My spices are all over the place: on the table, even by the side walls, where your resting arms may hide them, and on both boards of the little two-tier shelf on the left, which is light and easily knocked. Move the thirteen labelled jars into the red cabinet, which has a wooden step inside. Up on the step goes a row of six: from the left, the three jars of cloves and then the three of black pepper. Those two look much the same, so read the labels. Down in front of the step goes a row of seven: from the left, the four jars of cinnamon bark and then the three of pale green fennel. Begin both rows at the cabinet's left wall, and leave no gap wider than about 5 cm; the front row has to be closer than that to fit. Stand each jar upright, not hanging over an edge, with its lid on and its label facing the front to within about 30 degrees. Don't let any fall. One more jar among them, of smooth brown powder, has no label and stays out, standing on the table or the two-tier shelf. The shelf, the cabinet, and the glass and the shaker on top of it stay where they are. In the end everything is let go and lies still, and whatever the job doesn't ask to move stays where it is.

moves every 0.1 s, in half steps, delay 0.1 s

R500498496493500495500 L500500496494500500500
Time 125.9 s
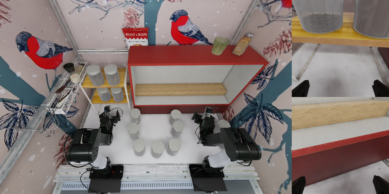C550 R606691373527522594596504471092 L434690376488522597599500512092

R500496494485500490500 L500500494487500501500
R500484489484498491500 L503486488485502500500
R499472487486498492500 L505468487489504500500
R490450492496490494500 L515448484493510502500
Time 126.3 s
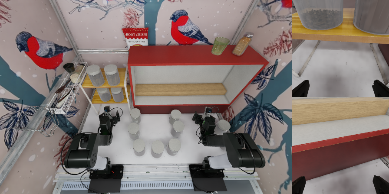C550 R606690371527527592596500471092 L434689374488527596599500512092

R483436495504482495500 L523440481494518500500
R463436485508470497500 L538446474491530501500
R447440477507460498500 L549458468489538500500
R435452470507452498500 L557482460484546502500
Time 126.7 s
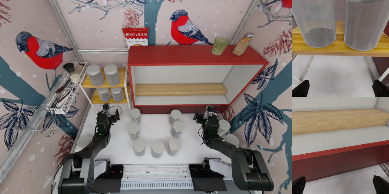C550 R603681369520523595598500480092 L437678371496526597600500504092

R429468467504446500500 L562494453482550502500
R427486467502444501500 L567494451481552503500
R423494465502442501500 L569490450484554502500
R422492465504442501500 L570488448485556505500
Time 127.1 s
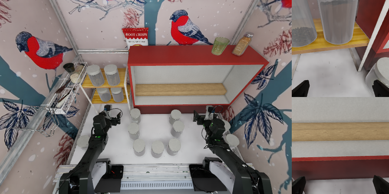C550 R593673364494517598600502506092 L447676363520533592598500479092

R420486462506442500500 L567492445485556505500
R422482458508442501500 L569492441487556506500
R423480455508442501500 L567490439489556506500
R424482453507442503500 L567486439491556505500
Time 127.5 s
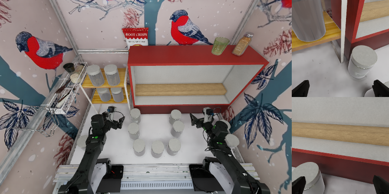C550 R583670359469512594595502531092 L455675355541540582590499455092

R423482450507442503500 L565484440493556506500
R428480448507444503500 L563484439493554506500
R431476447509444504500 L563484439493554506500
R437462447512446503500 L561484438493554506500
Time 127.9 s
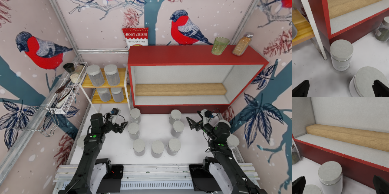C550 R575667353448508585585503552092 L462674349556545570578499438092

R440454450514448503500 L560486440494552504500
R455454461514462501500 L544490453495540502500
R458452464514464501500 L537496456497534503500
R459456467513466501500 L530498462498530506500
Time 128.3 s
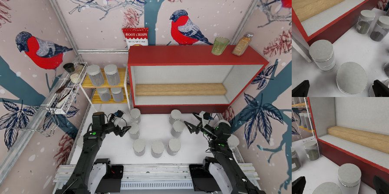C550 R567665347429505571571503571092 L470674342568549554563499422092

R461458467510466502500 L529496466498528506500
R468464472510472502500 L523492475499522504500
R472470474508476501500 L516490483502516501500
R477476478506478502500 L511488487503512499500
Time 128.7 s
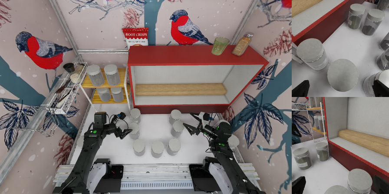C550 R563662343422503562562501578092 L472675338571553547556499417092

R478480480504480501500 L510486491503510497500
R480482481504482501500 L510484491501508496500
R480484481504482501500 L509484493501506496500
R480484481504482501500 L507486494501506496500
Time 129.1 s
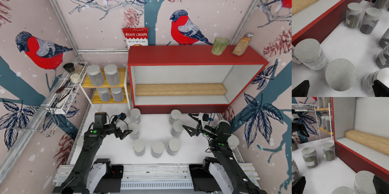C550 R560662340417502555555502583092 L473675338572553545553499416092

R484486485504486501500 L506490496
R487486489504490501500 L503496497
R492486493504494501500
R493488495
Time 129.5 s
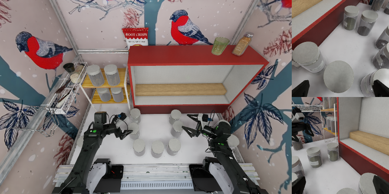C550 R559662339414502551551502586092 L474673337574551544552499414092

R493488495
R493490495
R495490496
R499492497
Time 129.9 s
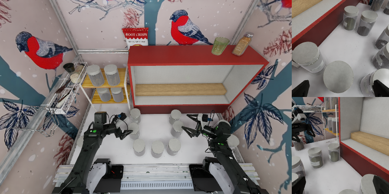C550 R558661339414501550550502586092 L474673337574551544551499414092

R500492500
R500494500
R500494500
R500494500
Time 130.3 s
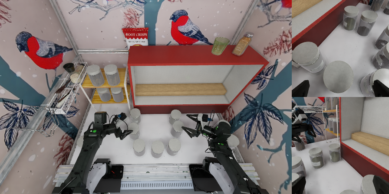C550 R558661339413501550550502587092 L474673337574551544551499414092

R501496503
hold
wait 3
R507530505492510488500
R513560510481520477500
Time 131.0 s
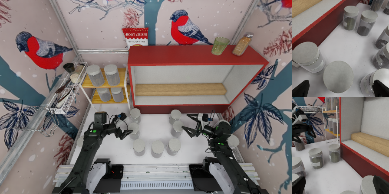C550 R558661339413501550550502587092 L474673337574551544551499414092

R520588504472526467500
R524608499465530463500
R526612493462530461500
R529604488462528461500
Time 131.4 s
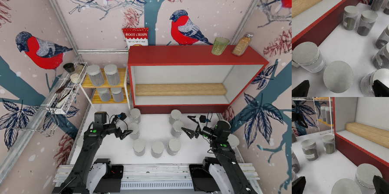C550 R561669339422518559560501580092 L474673337574551544551499414092

R530590484464524460500
R533580481466522461500
R532578478467520463500
R530572478470520467500
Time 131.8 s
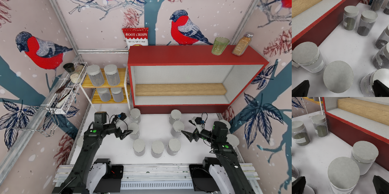C550 R564678337433539563569501572092 L474673337574551544551499414092

R527562481474516473500
R523552485478514479500
R519542490483510483500
R513538490484508485500
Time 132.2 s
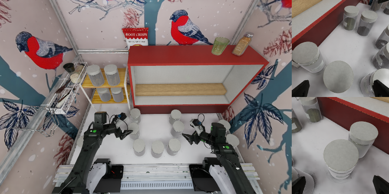C550 R567685335442552563574501568092 L474673337574551544551499414092

R510534491485506488500
R510534491487506489500
R509534493487508490500
R507530492488506491500
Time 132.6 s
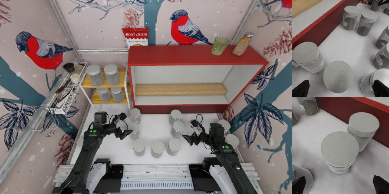C550 R568688334446556562575500566092 L474673337574551544551499414092

R506528491488504493500
R507524494489504496500
R505522493490504498500
R505518493492502499500
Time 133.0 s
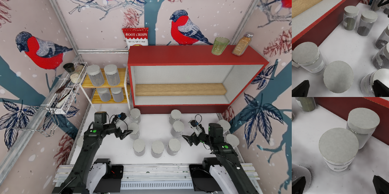C550 R568689334448559562576499565092 L474673337574551544551499414092

R503516493492502499500
R503516493494502498500
R502514494
R501510496
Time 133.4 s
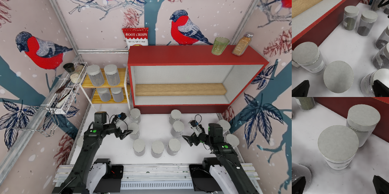C550 R569690334449560561576500564092 L474673337574551544552499414092

R500508496
R499506497
R499504497
hold
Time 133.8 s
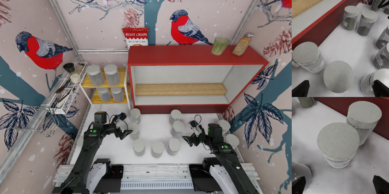C550 R569691333449562560577500564092 L474673337574551544552499414092

hold
hold
hold
hold
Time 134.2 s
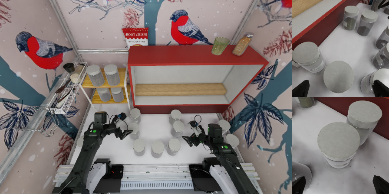C550 R569691333449561561577500564092 L474673337574551544552499414092

R490500524507502503500
R480500550514504503500
R474510554512504503500
R476512551510504502500
R482504545512504503500
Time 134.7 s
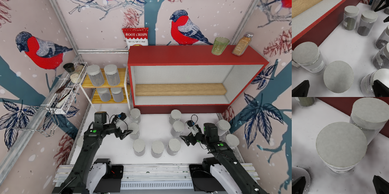C550 R565696336448562559576501565092 L474673337574551544552499414092

R486496542514504503500
R486494540514504503500
R485494537512504503500
R487496533512504503500
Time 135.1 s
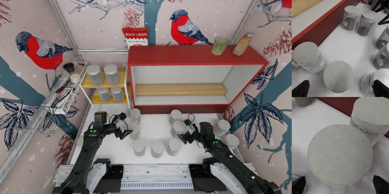C550 R562699340448562560576501565092 L474673337574551544552499414092

R487496533512504503500
R487498532510504502500
R487498532510502502500
R487496533510502502500
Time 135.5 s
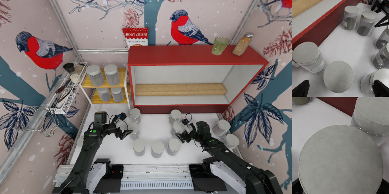C550 R560701342449562559576501565092 L474673337574551544552499414092

R487498532510502502500
R484498530510502502500
R484500530510502502500
R485504526507502503500
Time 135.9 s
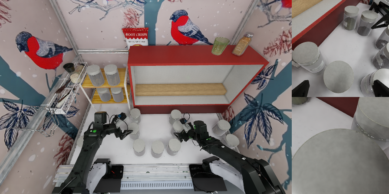C550 R558704345449562559576501565092 L474673337574551544552499414092

R487508523504500501500
R493504517
R497498514504500500500
R497490512506502500500
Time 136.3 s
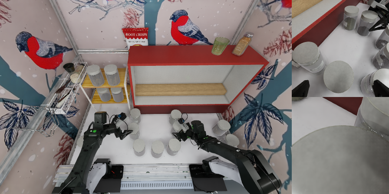C550 R557707346449564558576502565092 L474673337574551544552499414092

R497490512
R497490512506502502494
R499490513506502502494
R499490513506500502488
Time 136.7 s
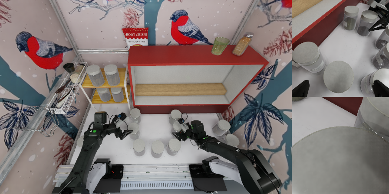C550 R557707346450563559576501565086 L474673337574551544552499414092

R500492511504500501488
R499494508504500501488
R498494506502500501488
R499494504502500501494
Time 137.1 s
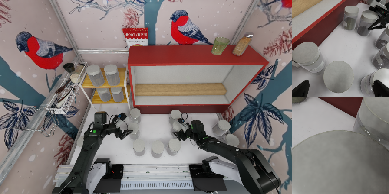C550 R556706347449563559576501565080 L474673337574551544552499414092

R500494504502500501494
R499476508502500501494
R496458509504500501504
R496448505
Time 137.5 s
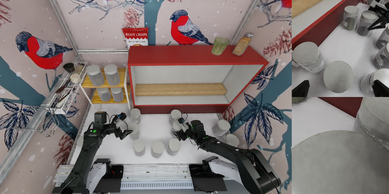C550 R556706347449563559576501565080 L474673337574551544552499414092

R499448497502498501500
R503470493
R504490491493500497500
R501500492494500498500
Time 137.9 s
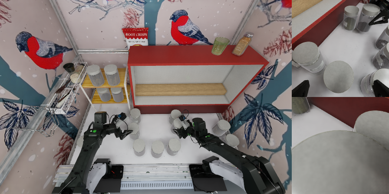C550 R556699348449561561576500565080 L474673337574551544552499414092

R500498494
R500492500
R502490501
R499490502
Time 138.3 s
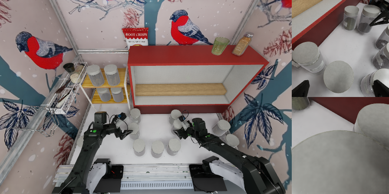C550 R556700347449563559576501564080 L474673337574551544552499414092

R499490502
R499492504
R501496503
hold
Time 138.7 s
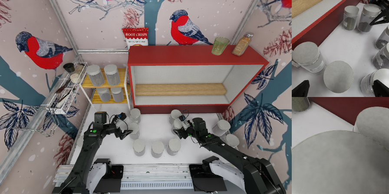C550 R556699347449562560576500564080 L474673337574551544552499414092

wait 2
R510486491493510497500
R520474482485520494500
R516446483490526494500
R509436482493526495500
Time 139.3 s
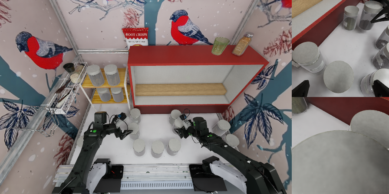C550 R558694347453563562580500560080 L474673337574551544552499414092

R504438484493528497500
R506442490493532497500
R501442503494534498500
R499440514496534499500
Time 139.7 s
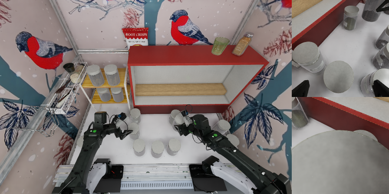C550 R555680345459561567585499553080 L474673337574551544552499414092

R497444535496536499500
R497450551497538497500
R499464562497540497500
R500470565497540497500
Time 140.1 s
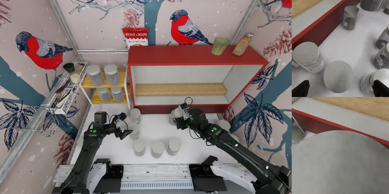C550 R552667352470561573592499538080 L474673337574551544552499414092

R503478568497540497500
R502478570499538497500
R504482572499538497500
R505484573500540496500
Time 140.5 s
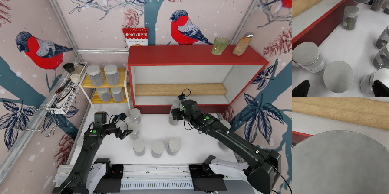C550 R551662364484562577598499522080 L474673337574551544552499414092

R509488575498540495500
R515490577498542495500
R515492575498540495500
R516494573496540494500
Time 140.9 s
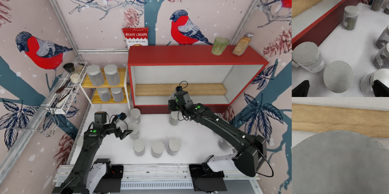C550 R548658376497562578600498506080 L474673337574551544552499414092

R517498571497540492500
R517500571495538491500
R518504569496538490500
R518506569494536489500
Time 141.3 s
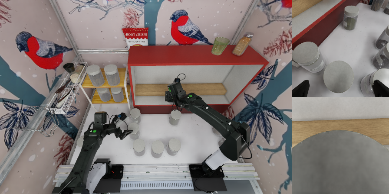C550 R547654388509562578599498490080 L474673337574551544552499414092

R514508572496532490500
R511508575495526491500
R515516577495518491500
R519524576492512493500
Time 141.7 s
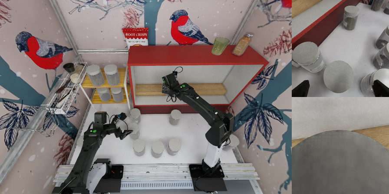C550 R545651402517561577598499479080 L474673337574551544552499414092

R528530571493508491500
R528534569492506493500
R525538568492502493500
R519542566491500494500
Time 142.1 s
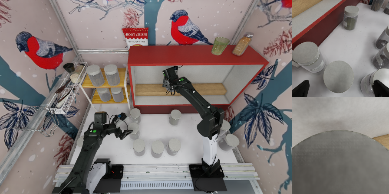C550 R549651412521561577597499474080 L474673337574551544552499414092

R513542548491498494500
R510544540493498495500
R506544535496498494500
R504538538
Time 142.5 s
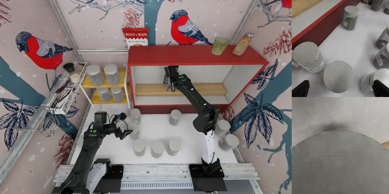C550 R552653420521561576597499474080 L474673337574551544552499414092

R503536540499500497500
R503530536
R500534522
R496536511496498499500
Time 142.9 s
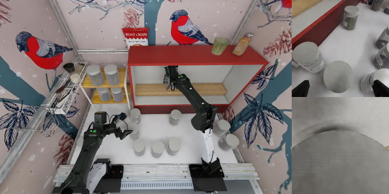C550 R552655424521561577596499474080 L474673337574551544552499414092

R493540508
R491546505494496498500
R490542503494496498500
R493528502
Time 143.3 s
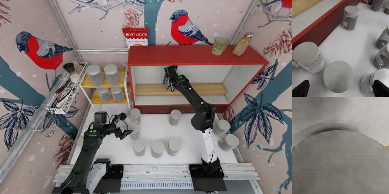C550 R551660424521563575597498474080 L474673337574551544552499414092

R497514503
R499508504
R499506504
R499506502
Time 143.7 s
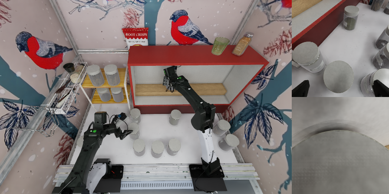C550 R551661424520563575597499475080 L474673337574551544552499414092

R499506502
R499508502
R500504500
hold
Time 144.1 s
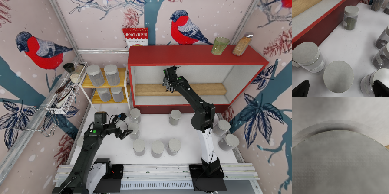C550 R551662425520563575597498475080 L474673337574551544552499414092

hold
hold
R503498497
hold
